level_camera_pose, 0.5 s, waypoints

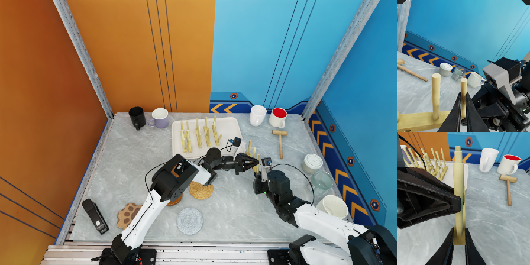R 257 786 434, -15 51 85, 98 -1 18, 18. L 243 737 466, 99 -15 -5, -11 -45 -89, 8. Camera 874, 0 76 65, 100 0 0
R564696358485551585598499518018 L561684367599485495489455411008

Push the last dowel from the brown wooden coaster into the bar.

R565696359485551585598499518000 L560686367599487495489454412000
